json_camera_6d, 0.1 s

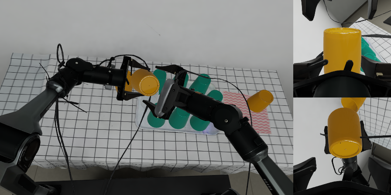R 21 -35 583, -73 -36 58, -35 93 13, 99. L -12 -55 677, 91 10 41, -20 96 21, 82. Camera 838, 8 -45 -89
{"right": {"position": [0.021, -0.035, 0.583], "rotation": [0.584, 0.101, 0.806, -0.345, 0.929, 0.134], "gripper": 0.099}, "left": {"position": [-0.012, -0.055, 0.677], "rotation": [0.370, 0.275, -0.888, -0.202, 0.956, 0.212], "gripper": 0.082}}

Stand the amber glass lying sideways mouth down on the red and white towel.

{"right": {"position": [0.015, -0.034, 0.588], "rotation": [0.580, 0.096, 0.809, -0.333, 0.934, 0.129], "gripper": 0.100}, "left": {"position": [-0.015, -0.055, 0.680], "rotation": [0.391, 0.234, -0.890, -0.174, 0.969, 0.178], "gripper": 0.041}}
